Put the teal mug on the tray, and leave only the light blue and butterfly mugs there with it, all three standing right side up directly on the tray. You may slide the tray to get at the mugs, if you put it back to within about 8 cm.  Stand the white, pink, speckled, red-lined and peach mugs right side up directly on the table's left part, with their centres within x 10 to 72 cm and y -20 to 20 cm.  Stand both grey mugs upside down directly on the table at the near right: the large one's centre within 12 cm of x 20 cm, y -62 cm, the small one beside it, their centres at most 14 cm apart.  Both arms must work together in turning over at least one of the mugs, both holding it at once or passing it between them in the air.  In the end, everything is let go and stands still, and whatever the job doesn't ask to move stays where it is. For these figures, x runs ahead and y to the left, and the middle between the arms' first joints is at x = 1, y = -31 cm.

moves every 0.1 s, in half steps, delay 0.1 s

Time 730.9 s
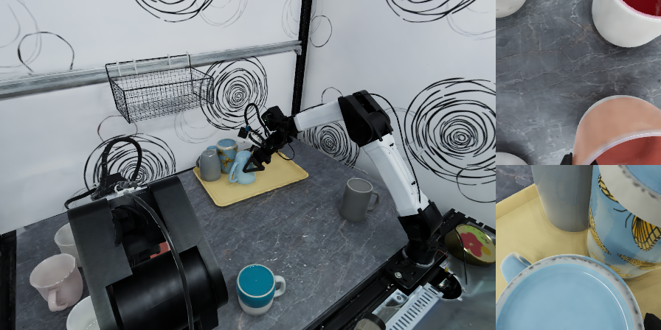C533 R498639469428569508512502599082 L435634356475592530584505555010

R486478502505498505460 L505512497498500499518
R488478501505498505460 L505512497
R488478503505498505460 L505512495
R488478503505498505490 L504512493
R489480505505498505490 L504510493
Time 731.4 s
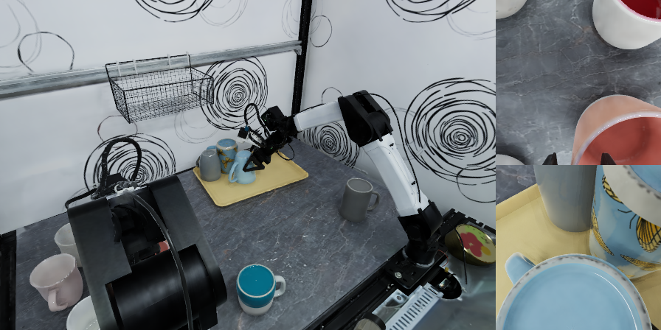C533 R498639469428569507512502599075 L435635356475592531583504555030

R491448498498500507490 L512494482492500494500
R494420493492502510490 L518478475489500490500
R503396481468512521490 L525438485499496482500
R510378468446522533490 L528394505514490476500
R497344447435528550490 L530354544550480468540
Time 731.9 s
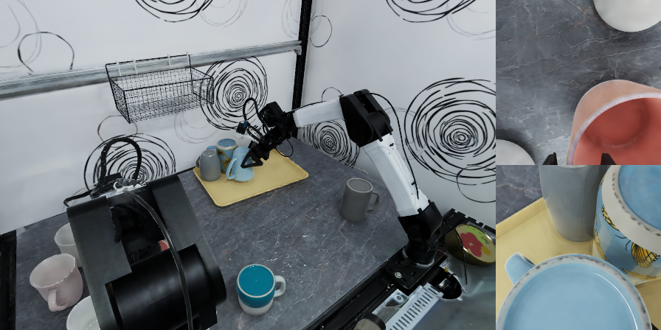C533 R496634468427568504514509599075 L437633354480594527583502556030

R478318433433532567490 L530334569578470459540
R474324416428534573490 L551362578588466450540
R469340407426534573490 L570388587591468443526
R467362403426538571490 L589406597595468442517
R469374411427544571490 L598412598594470440500
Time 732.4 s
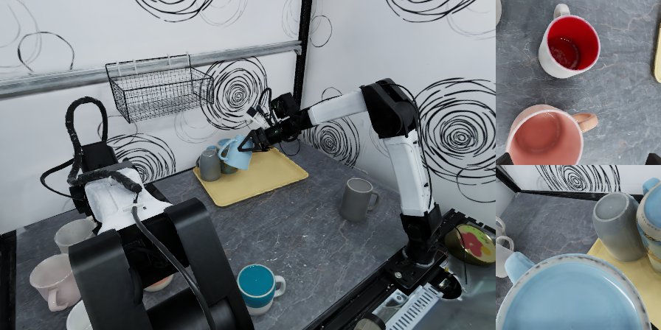C533 R495615453411545500529556578075 L444611365491578562566458563092

R476378415426546573490 L590402599599464445500
R484374424425550577490 L569388598605456450500
R492380428426550579490 L563394589603454450500
R496386431426550581490 L559400584601456451500
R498414438434546571490 L557402570599458451500
